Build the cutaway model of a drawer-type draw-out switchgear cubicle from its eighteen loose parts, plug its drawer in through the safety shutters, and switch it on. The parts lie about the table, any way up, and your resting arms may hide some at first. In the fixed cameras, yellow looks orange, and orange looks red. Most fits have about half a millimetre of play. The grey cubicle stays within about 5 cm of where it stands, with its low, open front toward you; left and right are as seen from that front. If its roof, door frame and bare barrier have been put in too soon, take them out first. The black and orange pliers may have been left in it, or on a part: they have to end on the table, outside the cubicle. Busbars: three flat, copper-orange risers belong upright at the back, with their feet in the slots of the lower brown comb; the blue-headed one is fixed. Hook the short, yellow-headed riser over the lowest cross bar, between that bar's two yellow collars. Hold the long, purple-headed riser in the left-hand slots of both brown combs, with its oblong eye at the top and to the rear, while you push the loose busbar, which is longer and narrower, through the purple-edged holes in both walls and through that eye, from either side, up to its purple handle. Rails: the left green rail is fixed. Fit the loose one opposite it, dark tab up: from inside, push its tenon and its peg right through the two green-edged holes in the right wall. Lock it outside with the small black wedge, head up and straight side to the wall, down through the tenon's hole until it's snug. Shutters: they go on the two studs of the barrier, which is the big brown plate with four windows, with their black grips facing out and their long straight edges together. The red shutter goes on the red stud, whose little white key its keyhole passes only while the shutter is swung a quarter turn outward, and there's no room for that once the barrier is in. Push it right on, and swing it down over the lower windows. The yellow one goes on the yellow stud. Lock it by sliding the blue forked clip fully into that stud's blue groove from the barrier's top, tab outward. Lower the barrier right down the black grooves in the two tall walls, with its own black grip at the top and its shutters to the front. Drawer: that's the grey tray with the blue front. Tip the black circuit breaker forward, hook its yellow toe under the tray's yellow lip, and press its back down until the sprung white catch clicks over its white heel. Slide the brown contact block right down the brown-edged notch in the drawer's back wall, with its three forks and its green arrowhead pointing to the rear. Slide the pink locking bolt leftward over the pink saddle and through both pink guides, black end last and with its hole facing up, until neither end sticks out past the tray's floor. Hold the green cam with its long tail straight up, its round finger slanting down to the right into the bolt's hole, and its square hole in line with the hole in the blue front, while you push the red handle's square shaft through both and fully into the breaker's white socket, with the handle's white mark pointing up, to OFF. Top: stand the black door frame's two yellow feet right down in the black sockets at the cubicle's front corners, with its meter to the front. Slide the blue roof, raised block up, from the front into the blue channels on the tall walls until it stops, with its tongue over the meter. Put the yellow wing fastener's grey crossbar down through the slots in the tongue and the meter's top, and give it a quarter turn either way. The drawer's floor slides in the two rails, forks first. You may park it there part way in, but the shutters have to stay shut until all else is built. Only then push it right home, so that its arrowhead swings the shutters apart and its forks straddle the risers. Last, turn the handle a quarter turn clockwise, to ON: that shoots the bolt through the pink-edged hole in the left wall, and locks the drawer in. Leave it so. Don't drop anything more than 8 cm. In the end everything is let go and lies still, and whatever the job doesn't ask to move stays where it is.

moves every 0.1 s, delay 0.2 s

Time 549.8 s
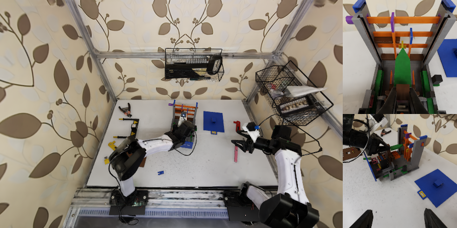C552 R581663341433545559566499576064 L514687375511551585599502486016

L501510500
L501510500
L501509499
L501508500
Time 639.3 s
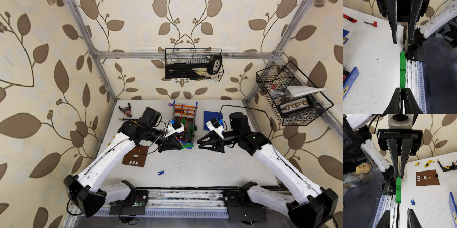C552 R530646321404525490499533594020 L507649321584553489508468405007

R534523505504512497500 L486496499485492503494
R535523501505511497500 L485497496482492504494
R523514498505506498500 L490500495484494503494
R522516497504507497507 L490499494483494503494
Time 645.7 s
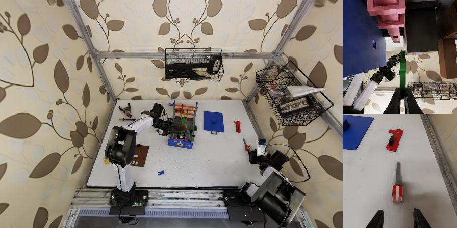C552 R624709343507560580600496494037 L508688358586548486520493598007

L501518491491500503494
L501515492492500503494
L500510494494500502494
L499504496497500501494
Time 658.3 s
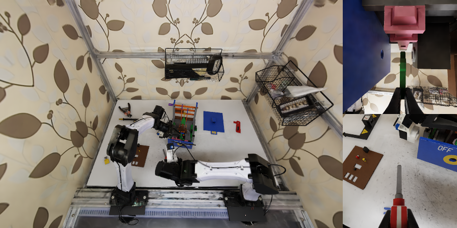C552 R495692320477574563597510524016 L509692356585549482520501598007

R536526508507519481490
R536516508509523485490
R530500508514524493490
R522489507517523498490
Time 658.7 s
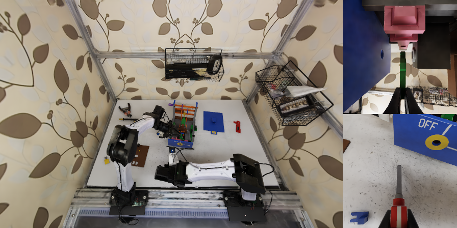C552 R503705322500576565599492509016 L509692356585549482520501598007

R513482504521520503490
R505478503523517507490
R506479509522512503490
R510481514519508498490
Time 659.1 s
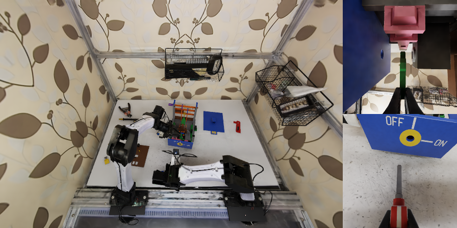C552 R506705322511569572599496489016 L509692356585549482520501598007

R512483517516505494490
R511484517513503493490
R509485516510501493490
R508487517508501494490
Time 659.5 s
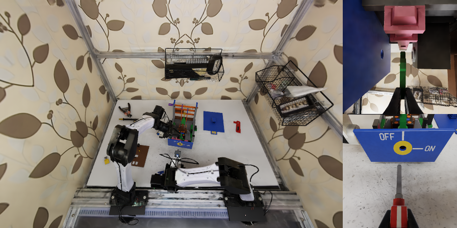C552 R506703324514560579598503480016 L509692356585549482520501598007

R507488517507500494490
R507488516506499493490
R507489512506499493490
R508489509506499492490
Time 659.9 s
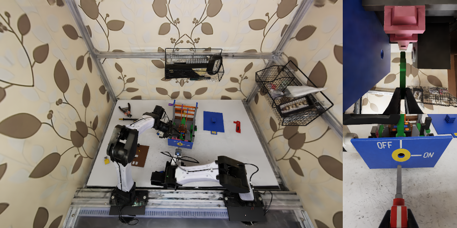C552 R507702327515559580598504478016 L509692356585549482520501598007

R508489507506499492490
R508489506506499492490
R508489506506499492490
R508489506506499492490
R508490505505499493490
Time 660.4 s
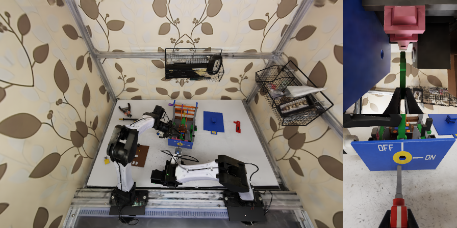C552 R507702328515558580598504478016 L509692356585549482520501598007

R506492504504499495490
R504495503502499497490
R502497501
hold
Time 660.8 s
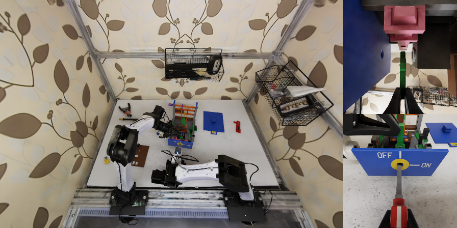C552 R508700329518553583598499480016 L509692356585549482520501598007

hold
hold
R500500497
R499501494
R498501491
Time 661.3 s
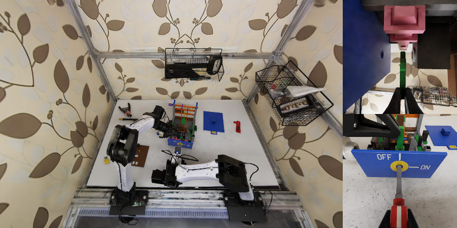C552 R509700329518553583598498480016 L509692356585549482520501598007

R498502492
R497503490
R495504489501500502490
R495505487
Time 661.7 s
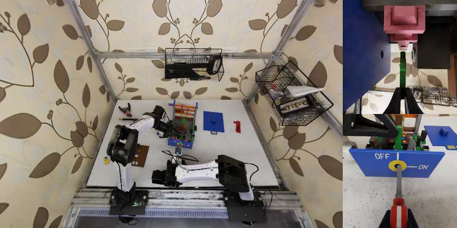C552 R509700329519553583598497480016 L509692356585549482520501598007

R495505492
R496506498
R497506503
R497506502
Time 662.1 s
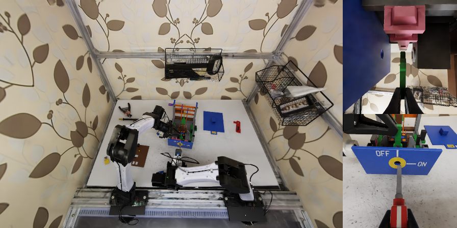C552 R509699327518552583598498480016 L509692356585549482520501598007

R497506501
R497506500
R498506500
R498506500
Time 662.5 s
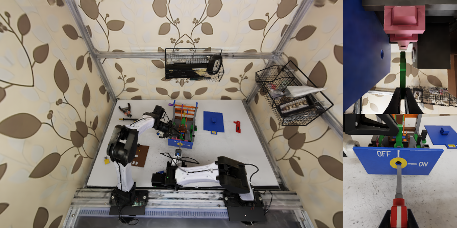C552 R509699327517552583598499480016 L509692356585549482520501598007

R498506500
R498506500
R499506500
R500505500
R500503500
